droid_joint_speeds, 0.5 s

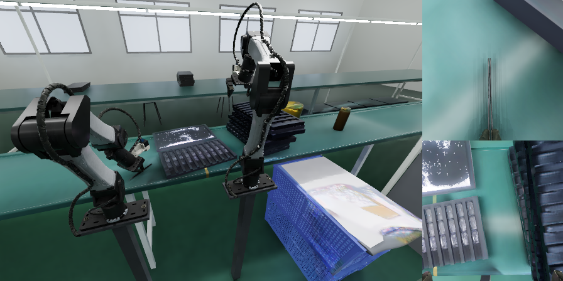R joints -14 77 99 -85 -7 -12, 274 -299 308, 46 1 -89, -1 -100 -2, 93. L joints -3 66 21 -22 19 34, 217 183 16, 36 -35 -87, -67 -74 2, 4. Camera -446 49 509, 83 -25 -50, -28 -96 0

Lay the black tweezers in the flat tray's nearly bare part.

[0.00, 0.00, 0.00, 0.00, 0.00, 0.00, 0.00, -0.01, -0.05, 0.13, -0.20, 0.00, 0.00, 1.00]
